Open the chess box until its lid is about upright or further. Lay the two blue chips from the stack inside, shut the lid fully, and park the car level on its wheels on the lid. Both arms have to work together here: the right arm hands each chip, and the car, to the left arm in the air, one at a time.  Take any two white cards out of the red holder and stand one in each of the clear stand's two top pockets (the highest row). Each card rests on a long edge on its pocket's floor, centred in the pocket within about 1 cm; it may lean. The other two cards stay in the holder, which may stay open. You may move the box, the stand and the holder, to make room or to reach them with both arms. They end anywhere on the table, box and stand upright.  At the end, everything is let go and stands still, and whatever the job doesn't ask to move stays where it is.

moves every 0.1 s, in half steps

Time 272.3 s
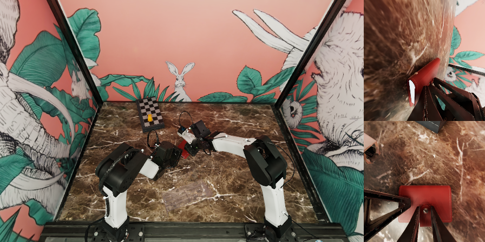C551 R508711379458583536563498577021 L502714374549555568528416547000

R503476495 L487530479486500508500
R501478498 L489526482489500507500
R496478502 L489520487490500506500
R494478503504498505500 L486520488490498506500
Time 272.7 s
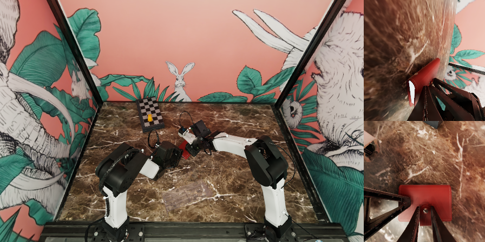C551 R509711378460585536564498577021 L503714374550555567528416547000

R493476505504498505500 L485522487490498506500
R493476505504498505500 L487522486490498506500
R493478505504498505500 L485522487492498507500
R492478507506498506500 L485522487492498507500
R492478507506498506500 L485522487492498507500
R492478507506498506500 L485522487492498507500
R493478505504498505500 L485522487492498507500
R493478505504498505500 L487522486492498507500
R493478505504498505500 L486522488492498507500
R493478505504498505500 L488520489492498507500
R492478507506498506500 L486520488492498507500
R492478507504500505500 L486520488492498507500
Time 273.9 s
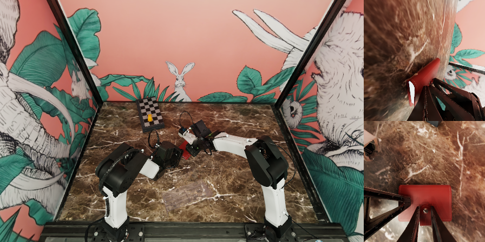C551 R510711377461585535564498577021 L503714373551555566528417548000

R492480507504500505500 L485520489493498505500
R492480507506500506500 L485520489493498505500
R493480508506500506500 L485520489492498507500
R493480508506500506500 L485520489493498505500
R493480508506500506500 L485520489493496505500
R493480508506500506500 L485520489493496505500
R492480507506500506500 L485520489494496506500
R491480508506500506500 L484520491493496508500
R491480508506500506500 L484520491493496508500
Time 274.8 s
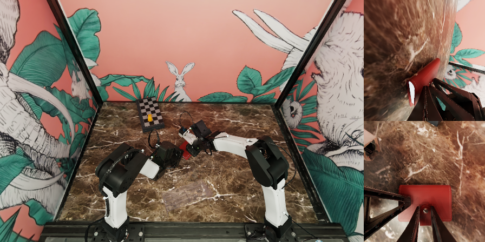C551 R510711377461585535564498577021 L504714373551555566528417548000

R491482508505500507500 L484520491493496508500
R491482508505500507500 L484520491492496507500
R494488506502500504500 L489518487493498505500
R495494504502500501500 L493514484493498505500
R499498502500500500500 L497514480494498503500
R498498503 L496512482494498503500
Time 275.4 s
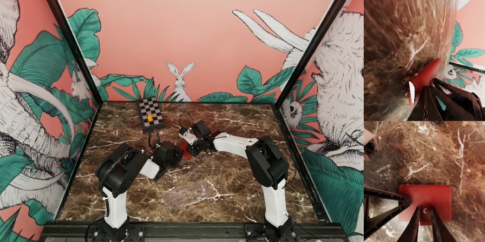C551 R511711377462586534564498577021 L504714373551555565529417548000

R497498505 L496510482495498502500
R494496506 L499508481
R494496506 L503506479
R493496508 L505506480
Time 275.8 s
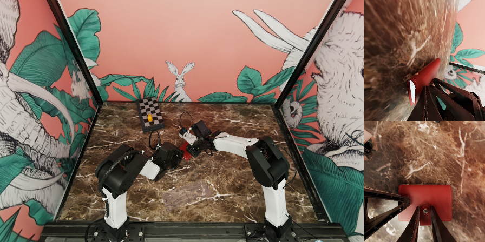C551 R511711376462586533563498577021 L504714372550556566528417549000

R494496510 L504506481
R494496510 L503506483
R493496512 L503506483
R491496511 L503506483
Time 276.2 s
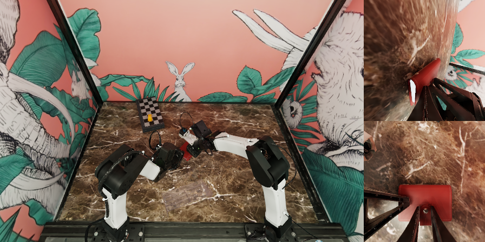C551 R511711376462586533563498577021 L504714371549556566528417549000

R491496511 L503506483
R491496511 L502506488
R493496512 L502506492
R493496512 L501506494
